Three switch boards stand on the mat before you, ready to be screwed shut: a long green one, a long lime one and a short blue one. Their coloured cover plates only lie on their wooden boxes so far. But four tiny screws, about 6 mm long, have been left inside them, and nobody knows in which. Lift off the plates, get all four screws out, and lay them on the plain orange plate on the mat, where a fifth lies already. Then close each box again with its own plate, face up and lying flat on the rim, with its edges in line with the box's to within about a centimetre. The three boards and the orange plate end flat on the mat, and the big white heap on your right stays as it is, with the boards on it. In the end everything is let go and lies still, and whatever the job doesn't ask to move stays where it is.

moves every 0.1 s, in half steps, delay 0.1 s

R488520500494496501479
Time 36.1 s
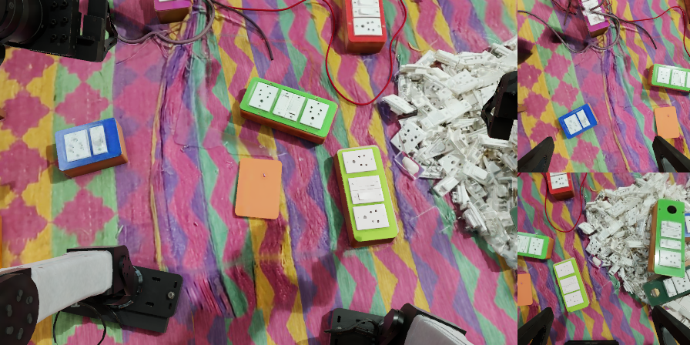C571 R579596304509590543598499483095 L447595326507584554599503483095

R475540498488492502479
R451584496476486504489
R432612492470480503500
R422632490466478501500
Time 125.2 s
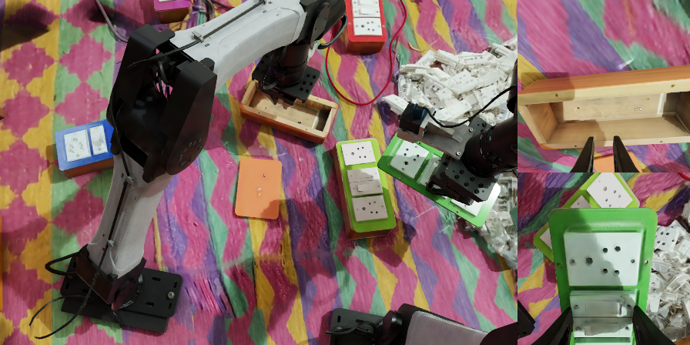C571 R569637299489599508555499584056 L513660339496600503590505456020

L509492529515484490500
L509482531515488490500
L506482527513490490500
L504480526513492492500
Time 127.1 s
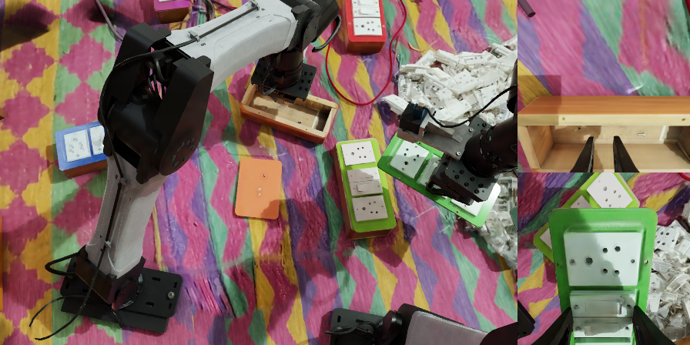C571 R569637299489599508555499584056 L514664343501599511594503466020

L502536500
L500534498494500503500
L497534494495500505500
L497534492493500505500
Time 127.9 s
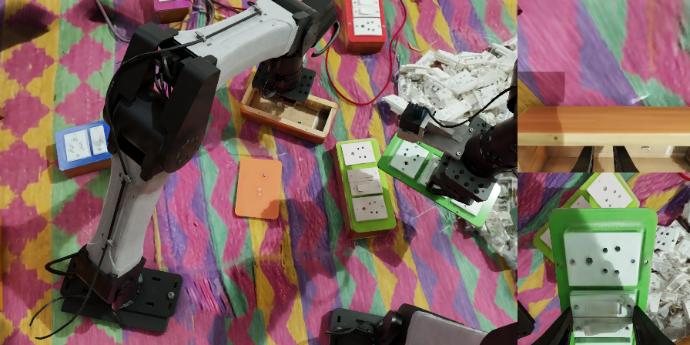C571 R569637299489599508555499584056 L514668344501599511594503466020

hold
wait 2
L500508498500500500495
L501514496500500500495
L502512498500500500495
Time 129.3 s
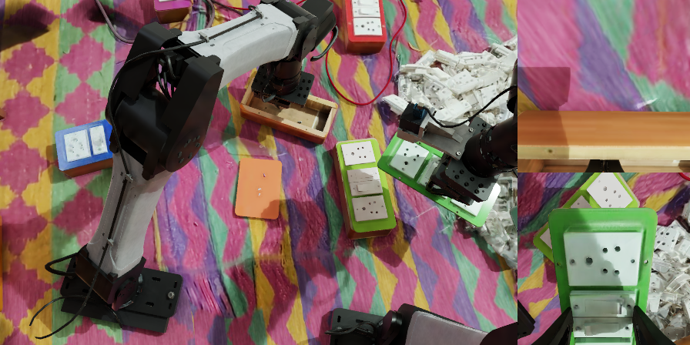C571 R569637299489599508555499584056 L514670343500599510594503466003

L501504496
L501506496498500500509
L501506496
L501504496
L501504496
L499504496
L499484496
L499462496
L499430496
L497396496
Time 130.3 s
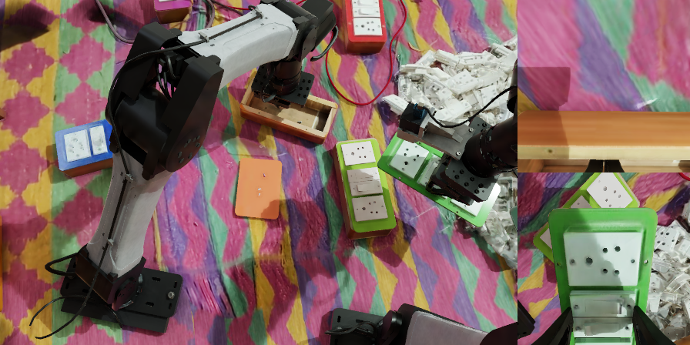C571 R569637299489599508555499584056 L514670343500600510594504466003

L493370481500502498500
L489356465
L466380412500508498500
L454400374502512498500
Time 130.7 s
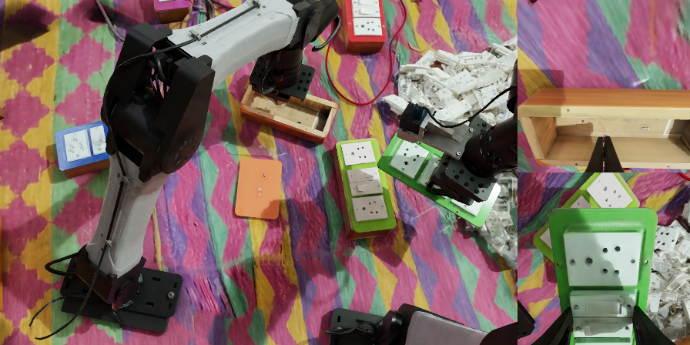C571 R569637299489599508555499584056 L512661341498600507594505466003

L445428339500516498500
L453446343501516494500
L468476375505512491500
L478498400506510489500
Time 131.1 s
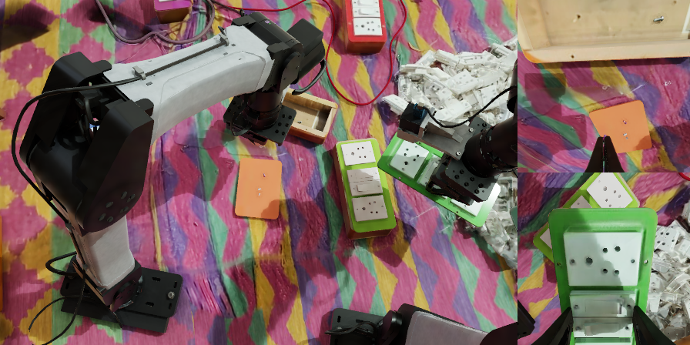C571 R569637299489599508555499584056 L500655314493600502591507458003

L496524446508506487500
L511538482510502486500
L524532510512500484500
L531522517512500484500
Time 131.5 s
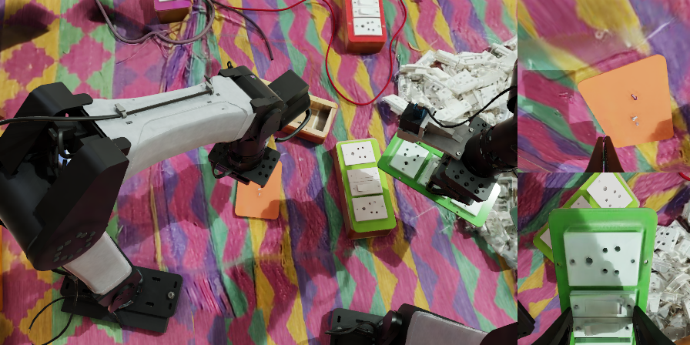C571 R569637299489599508555499584056 L495662302492600500589507455003

L529514516510500486500
L522510511507500491500
L519498507505502491500
L519490507505502493500
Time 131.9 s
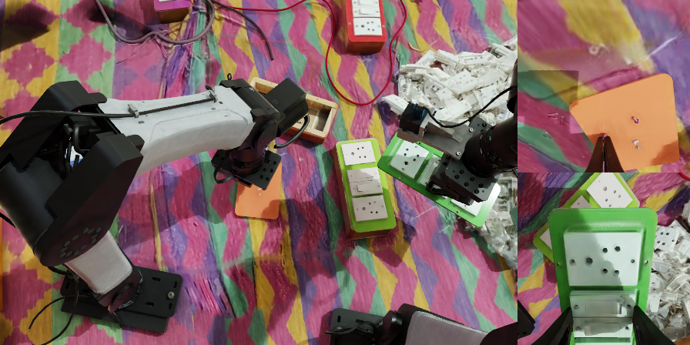C571 R569637299489599508555499584056 L496669304496600504590505456003

L517486505505502493500
L515484504503502493500
L512484502
L512484500
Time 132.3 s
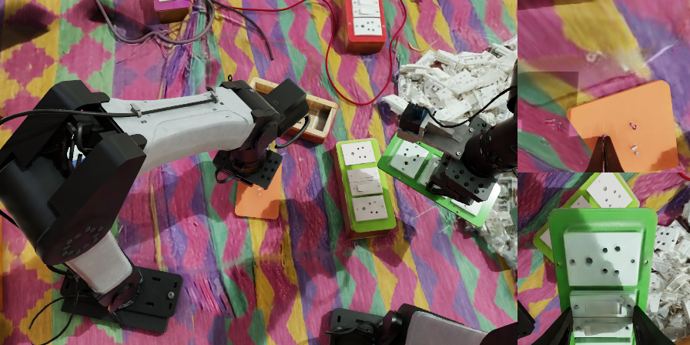C571 R569637299489599508555499584056 L497669304497600505590505456003

L510484500
L510484502
L507484505
L507484505
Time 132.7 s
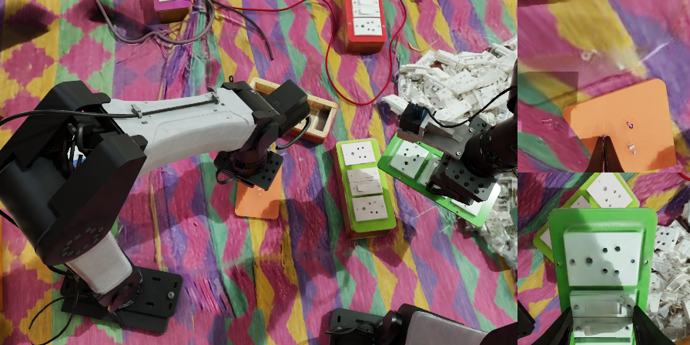C571 R569637299489599508555499584056 L498669304498600504590504456003

L507486505
L505486505
L505488505
L502492502
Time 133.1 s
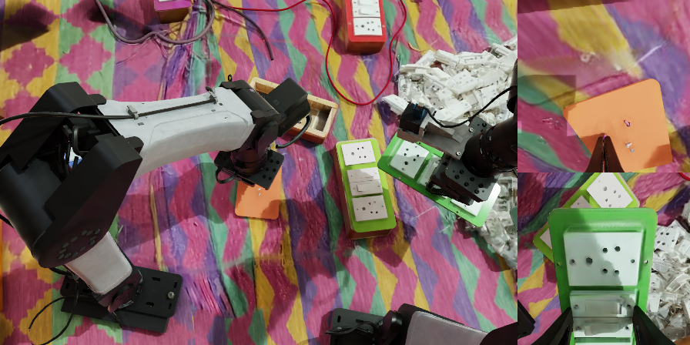C571 R569637299489599508555499584056 L498668304499600506590503456003

hold
L495500497
L498500498
L498500498
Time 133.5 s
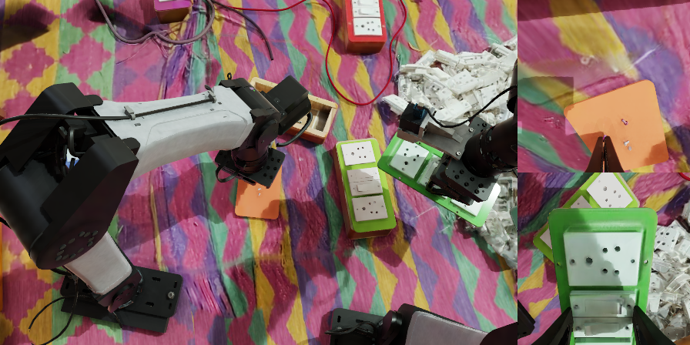C571 R569637299489599508555499584056 L499667304500600506590503456003

hold
hold
hold
L500500500500500500516
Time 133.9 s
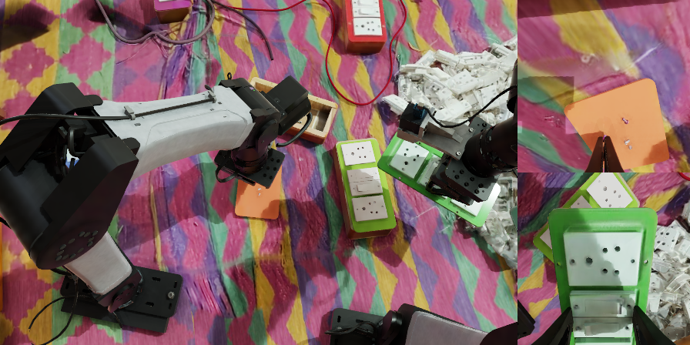C571 R569637299489599508555499584056 L498667304499600506590503456003

L500498500500500500516
L500498500500500500509
hold
L500476502
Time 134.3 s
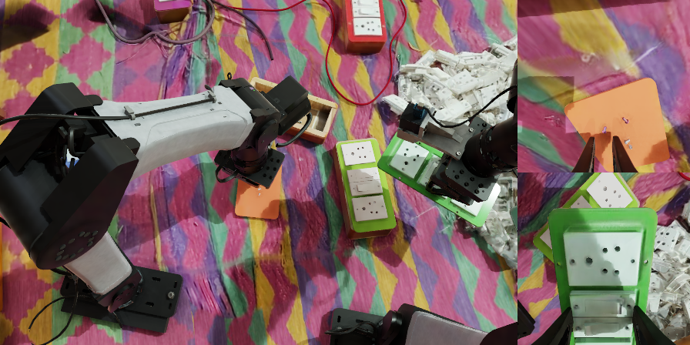C571 R569637299489599508555499584056 L498667304499600505590503456019

L500456502
L505420507500506500500
L505398509500514500500
L516414524496542503500
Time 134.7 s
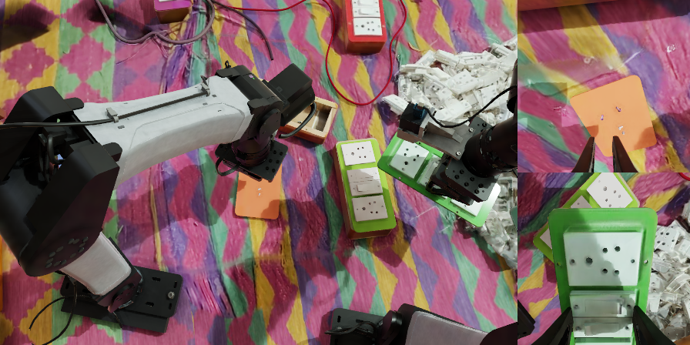C571 R569637299489599508555499584056 L500659306501600507589502455019

L520444535495568505500
L525482545491588509500
L526518551490598514500
L527532555488602514500
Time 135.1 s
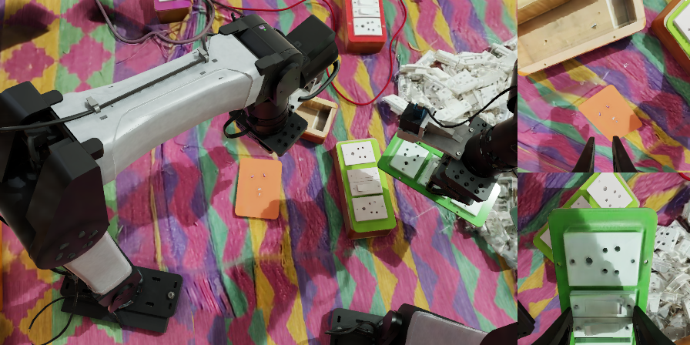C571 R569637299489599508555499584056 L507645313507599510572502430019

L529530558489604510500
L534524562489604508500
L534524562489606508500
L534530560489606510500
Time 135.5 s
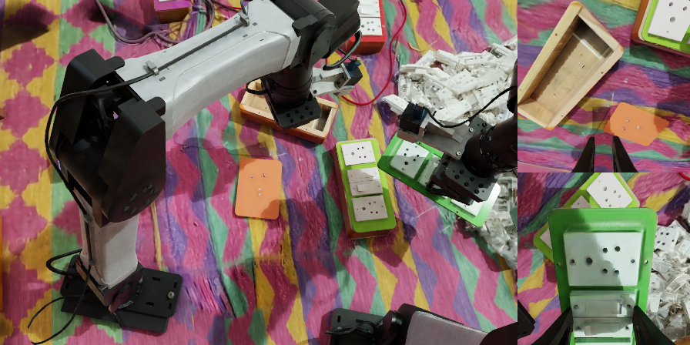C571 R569637299489599508555499584056 L513645325508600506530503405019

L529534556487606510500
L517560544486590512500
L507584533486576512500
L490596512486550514500
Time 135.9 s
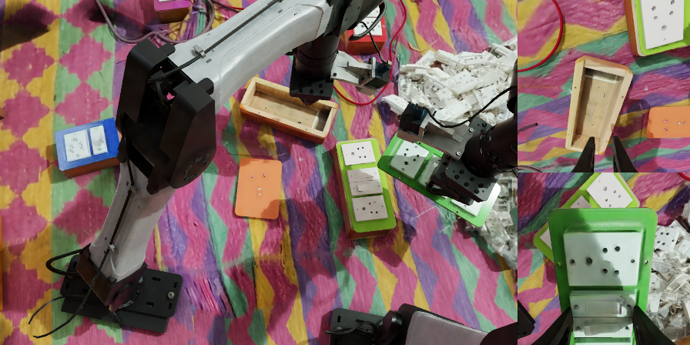C571 R569637299489599508555499584056 L521647336509600503483504402019

L486594504487530510500
L486570504491514507500
L489560506493508505500
L491550507495504505500
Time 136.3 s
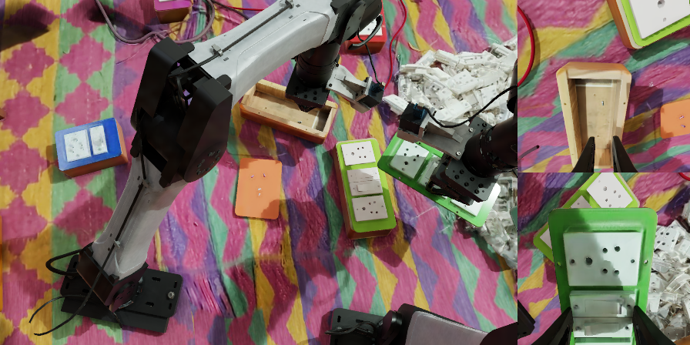C571 R569637299489599508555499584056 L520653337505600498467500405019

L489550508495502505500
L489550506493500505500
L489550506493500505500
L488546504493498505500
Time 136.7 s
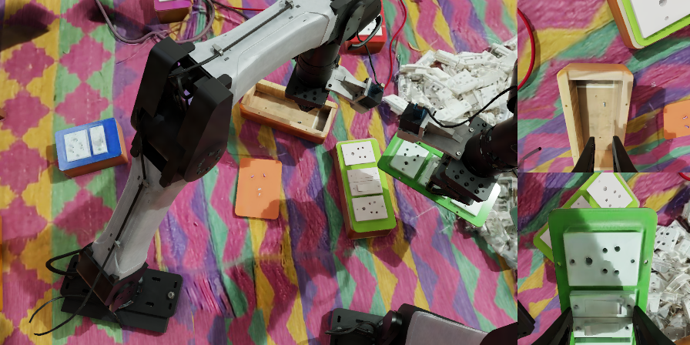C571 R569637299489599508555499584056 L520654338505600498466500406019

L492532501
L498514500
hold
L504498499
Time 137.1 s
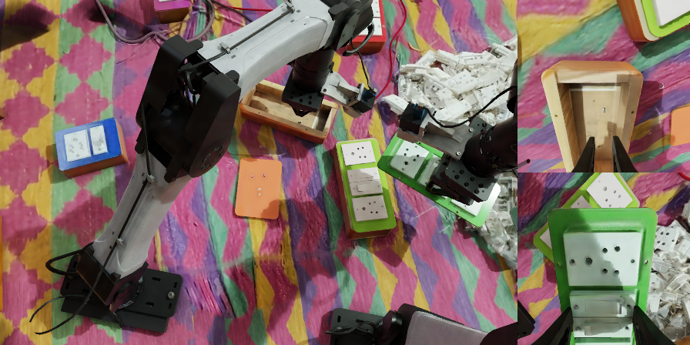C571 R569637299489599508555499584056 L519659338503600495466496406019

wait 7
L500512500
L500526498502502500500
L500540498
L497550494
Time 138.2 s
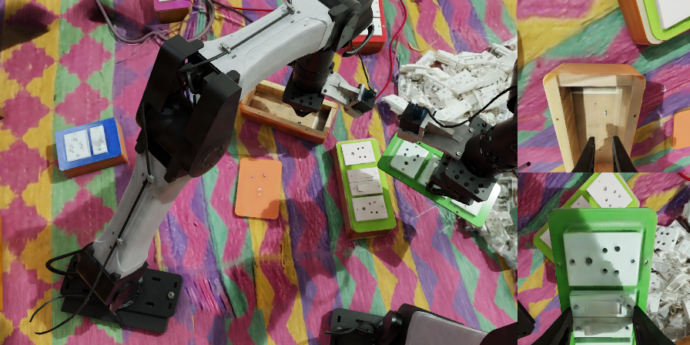C571 R569637299489599508555499584057 L519661338503600495466496406019

L502542500
L504536501
L504524501
L502518500
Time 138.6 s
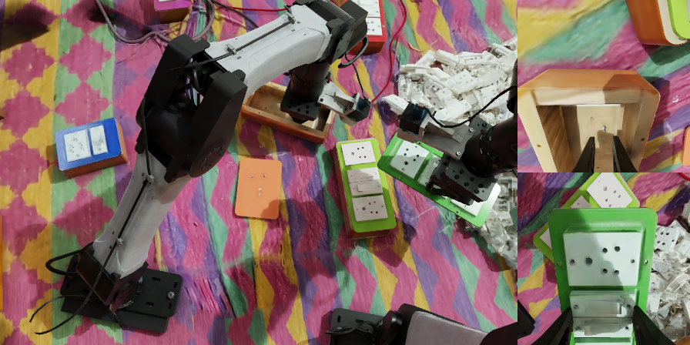C571 R569637299489599508555499584057 L519667338503600495466497406019

L500512498
L497512494
L497512492
L495512493
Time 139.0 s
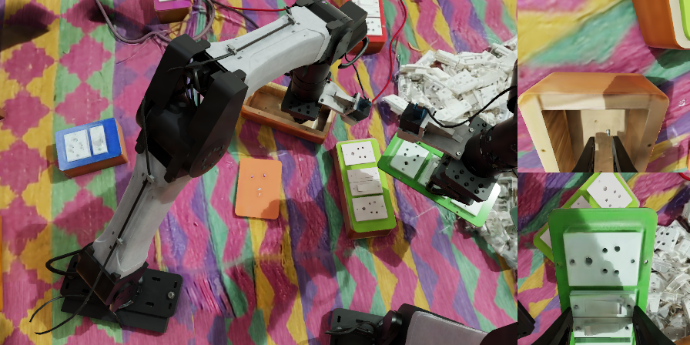C571 R569637299489599508555499584057 L519668338504600496466498406019

L497506496
hold
hold
hold
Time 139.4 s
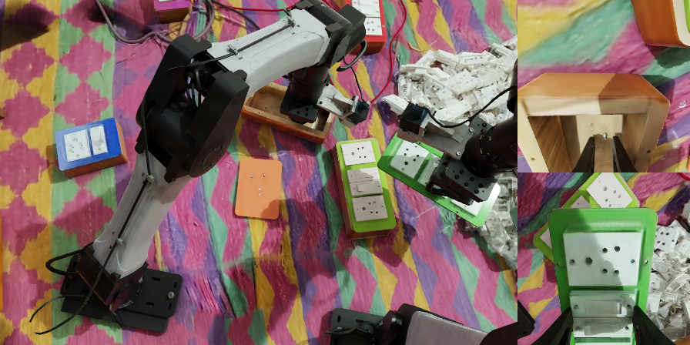C571 R569637299489599508555499584057 L519669338504600496466497406019

L498508498500502502495
L497516496500502502495
L497516496500500502495
L498510500500500500495
L498508500500500500495
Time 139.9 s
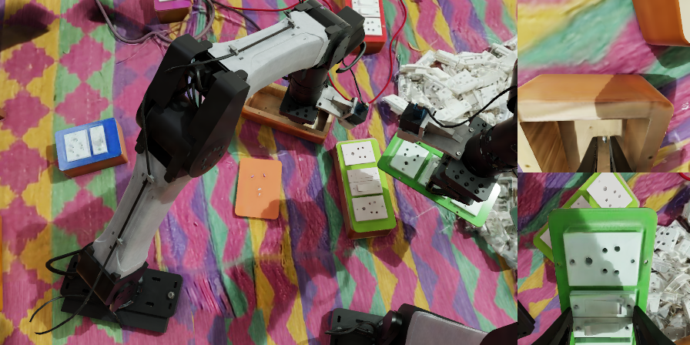C571 R569637299489599508555499584057 L518670338504600496466497406012

L497508496498500500495
L497508494498500502495
L496508490496500503495
L495508491
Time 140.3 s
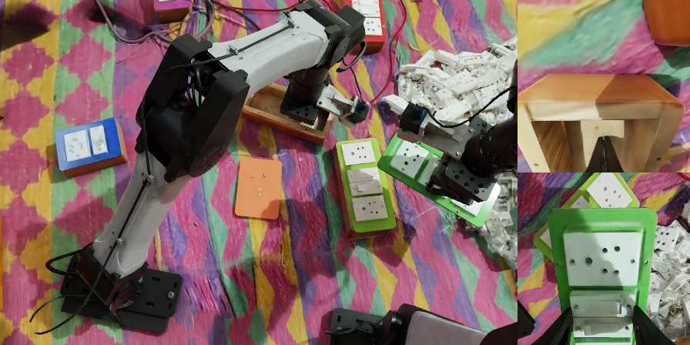C571 R569637299489599508555499584057 L519670339504600497466499406003

L495508491
L495506491
L495506491496500503509
L495506491
L495506491
L495506491
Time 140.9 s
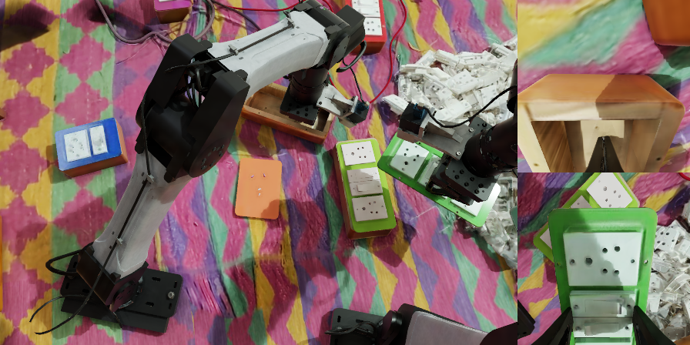C571 R569637299489599508555499584057 L519670339504600497466499406003

L495506491
L495506491
L495484493
L495464493
L495430495
L497396496
L494372489
L484370472502502498500
L443406420500504500500
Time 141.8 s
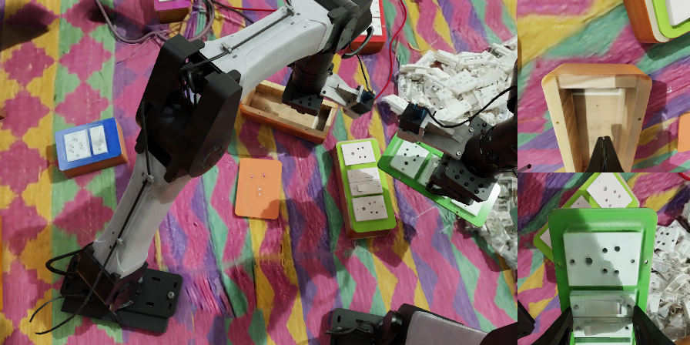C571 R569637299489599508555499584057 L518661338503600496466497406003

L423418384507508495500
L414430364513510490500
L437440382523510480500
L460472411525508476500
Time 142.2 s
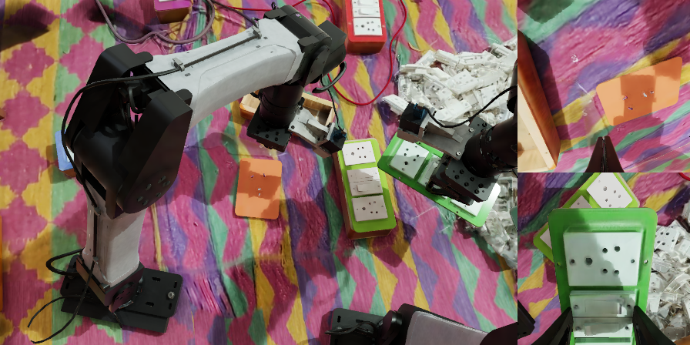C571 R569637299489599508555499584057 L501655316495599489462488408003

L467500430523504478500
L493530471521500481500
L516546501520498483500
L535540527521496481500
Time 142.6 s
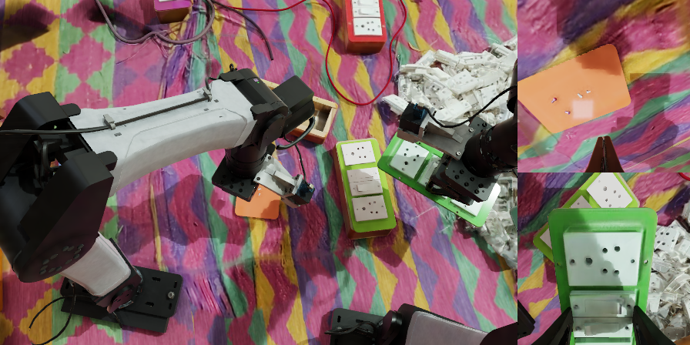C571 R569637299489599508555499584057 L490660300497600491457491410003

L540530534520496483500
L535520533516496485500
L531512530514496488500
L526500524515496490500
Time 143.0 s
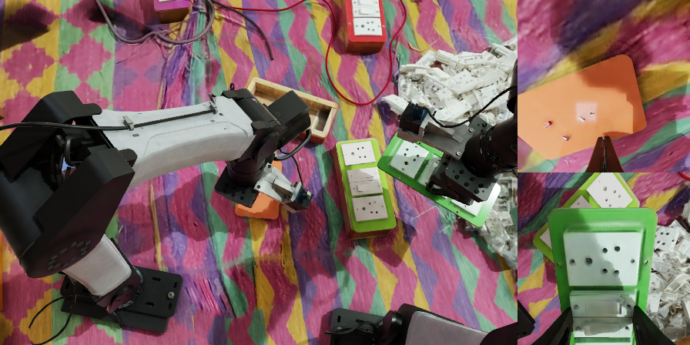C571 R569637299489599508555499584057 L491667300500600494457495410003

L524492523513496490500
L524486523511496492500
L521484521511496492500
L519484519509496493500
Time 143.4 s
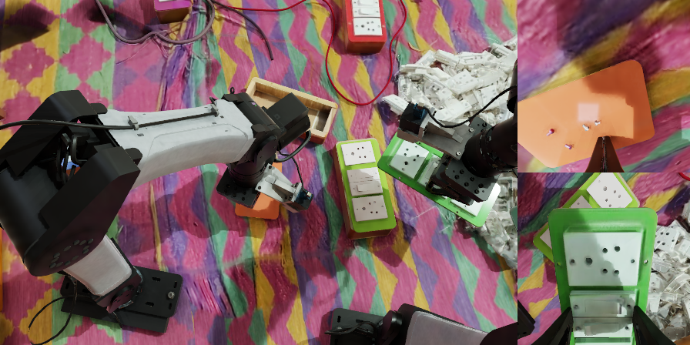C571 R569637299489599508555499584057 L492669301502600496457497410003

L519484519509498493500
L519484519509498493500
L519484519509498495500
L519484519509498495500
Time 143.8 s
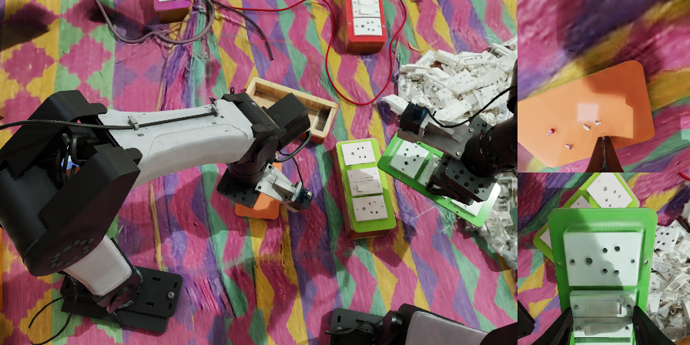C571 R569637299489599508555499584057 L492669301502600496458497409003

L515486516507500495500
L507490509
L500494502
L498494502
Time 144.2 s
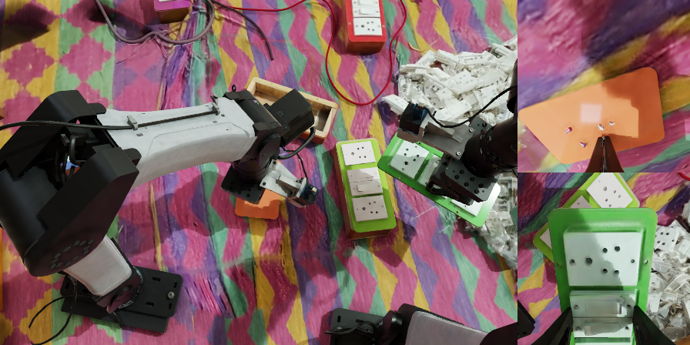C571 R569637299489599508555499584057 L495668303505600499459501409003

L498494500
L500494500
L498494500
L498496498
L496498499
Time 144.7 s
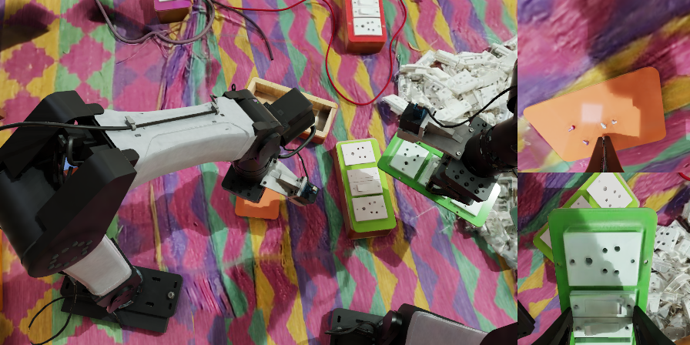C571 R569637299489599508555499584057 L495668303506600500459502409003

L495500497
L495502497
L495502497
R486502512 L495500497498500502516
R471504525500496500500 L495498497498500502516
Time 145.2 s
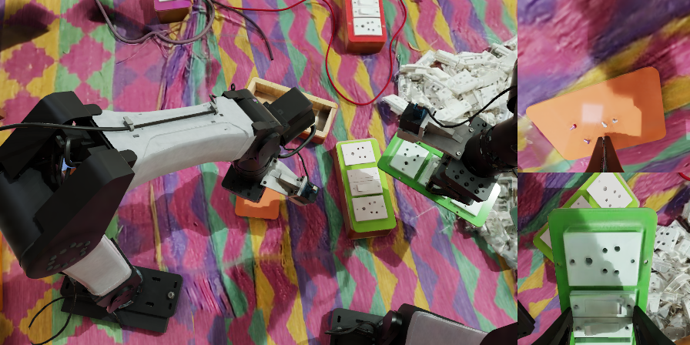C571 R569637299489599508555499584057 L495667303506600500459503409006

R439510552500494500500 L495498497498500502509
R413514576500490500500 L498498498
R396518601502490500500 L498478500
R393516616506494499500 L500458500
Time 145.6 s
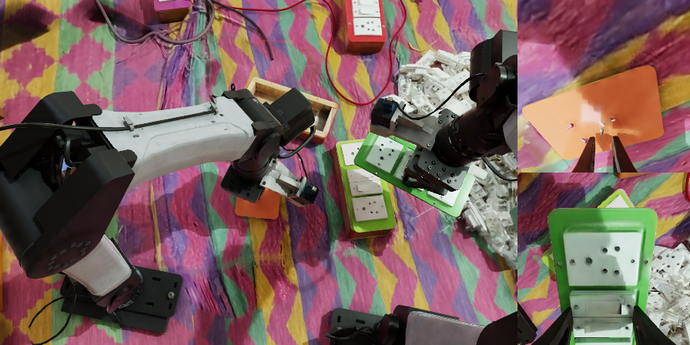C571 R560639302488599505550502587057 L495667303505600500459502409018

R389514620508496499500 L499424496
R387514621506496499500 L496400490
R385516621506496497500 L489406445498508502500
R385518619506494497500 L482422400497516507500
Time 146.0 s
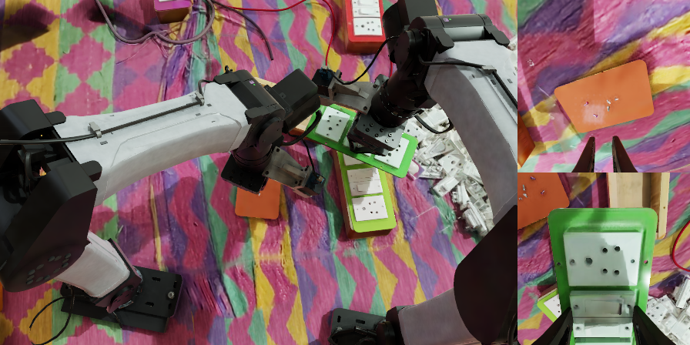C571 R539642319487599504541502591057 L497655304508600502458506409018

R386520613506494497500 L475454352493524509500
R387522609504494497500 L471478337492524511500
R408536585501496496500 L464498334492520513500
R429554562497496494500 L465504338492518515500
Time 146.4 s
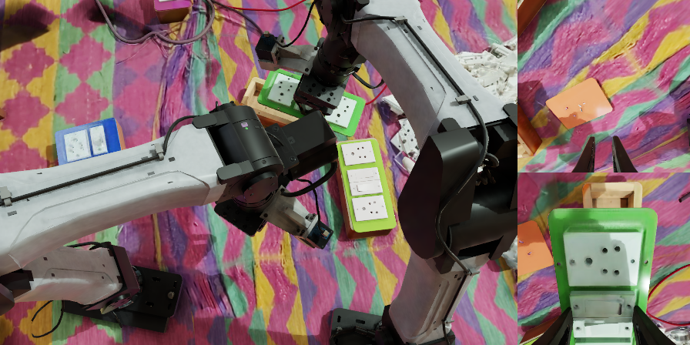C571 R520644338485599507535499594057 L497643283511599502443508418018

R464564528495500495500 L468502343496516513500
R486564514495502495500 L470500347498514510500
R496550511 L469502367498508510500
R498548510 L472504387500504510500
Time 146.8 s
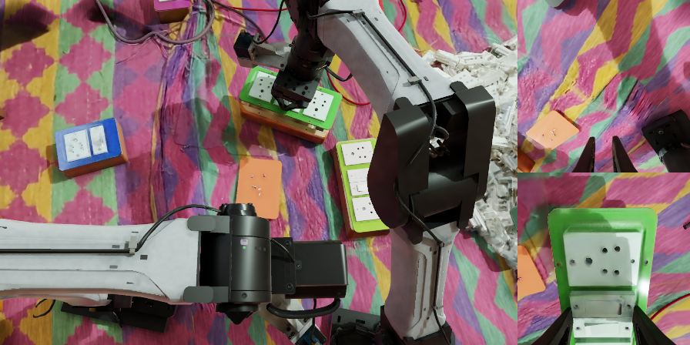C571 R513651342486599504534501594057 L496641257509600498428506431018

R498542510 L482502422499496508500
R498538510 L491500443501494506500
R497534509 L499502470501492506500
R499534506 L501508484501492506500
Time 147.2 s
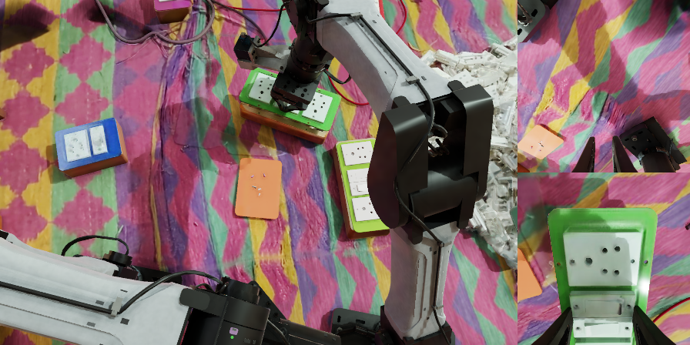C571 R513652342486599505534500594057 L493640244508600498424504435018

R499534506 L501510494501492506500
R499532504 L501510496501494506500
R499528504 L501510496501496506500
R498518502 L501510496
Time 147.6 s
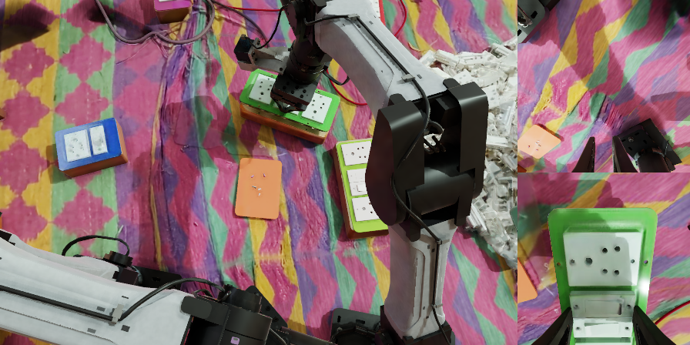C571 R513655343487599504535500594057 L493640243507600498426504433018

R496506501 L501508496
R496500501 L501504496
hold
hold
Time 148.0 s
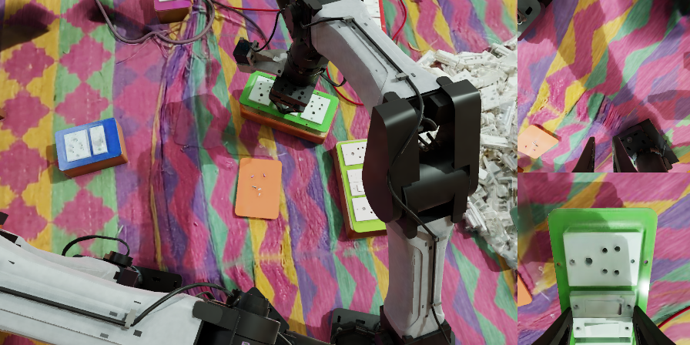C571 R513657343488599505535500594057 L493641243505600499427503432018

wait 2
R502504500
R502510500
R502518500
R502522500
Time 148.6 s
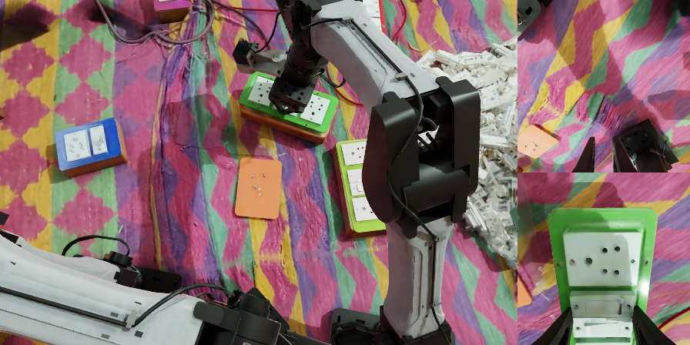C571 R513657343488599505535500594057 L493641243505600499427503432018

R500522502
R500522502
R501514504
R500510502
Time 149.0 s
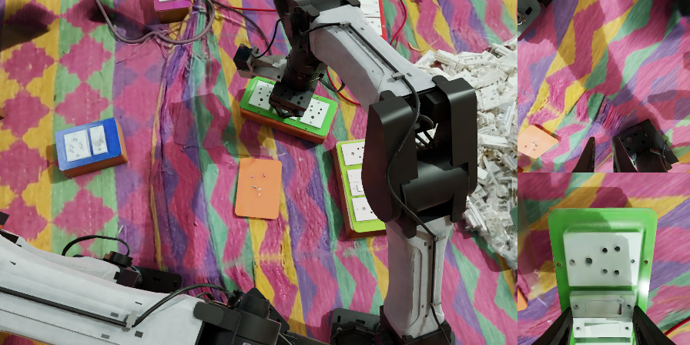C571 R513660343488599504535500594057 L493641243505600499427503432018

R501504504
hold
hold
hold
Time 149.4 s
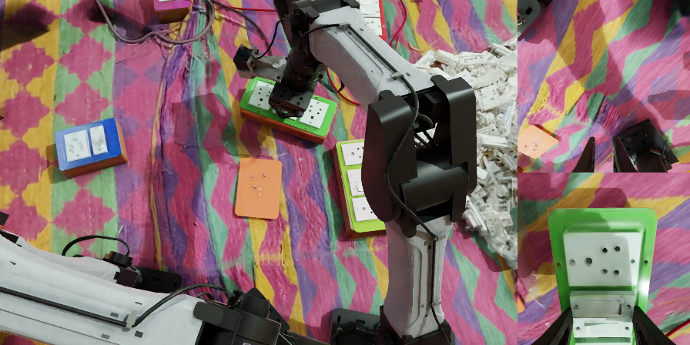C571 R513661343488599505535500594057 L493641243505600499427503432018

hold
hold
hold
hold
R500496500500500500518
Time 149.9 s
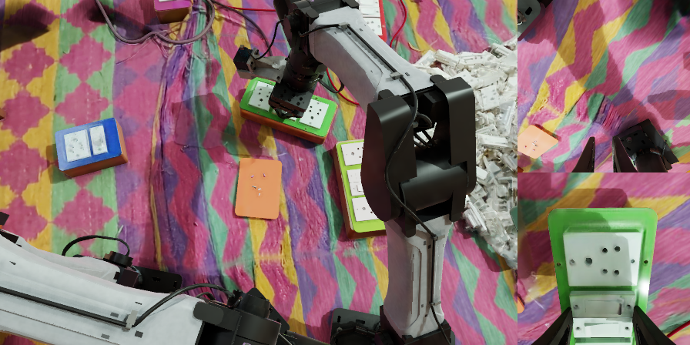C571 R513661343488599505535500594057 L493641243505600499427503432018

R500492500500498500518
R500492500500498500512
R500492500
R500472500
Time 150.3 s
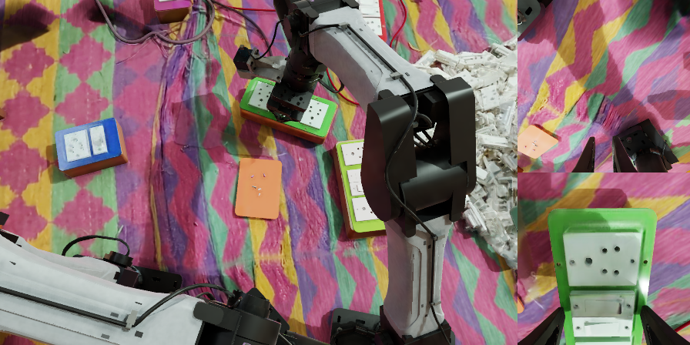C571 R513661343488599505535500594073 L493641242505600499427503432018

R500454500
R504414489
R508384476
R519376451
R525370429
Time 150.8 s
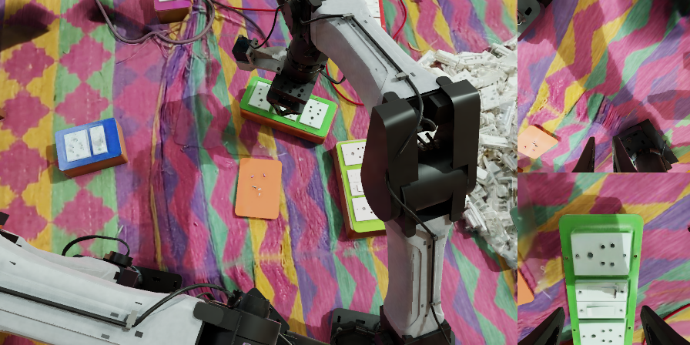C571 R513654343488599504535501594073 L493641242505600499427503432018

R524380432
R520402436
R517444451
R512474462
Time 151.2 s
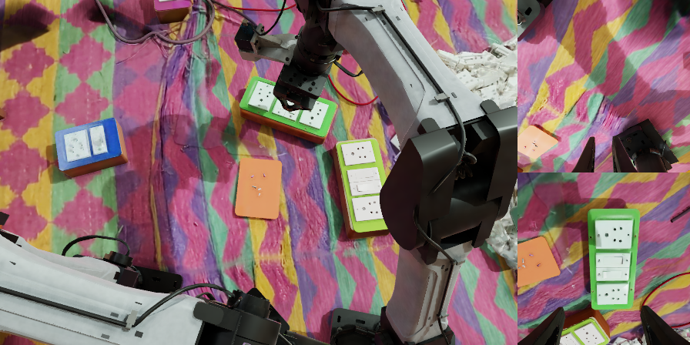C571 R515639337487599507535498594073 L493641242505600499427503432018

R510482472
R507478479
R507478481
R507478481
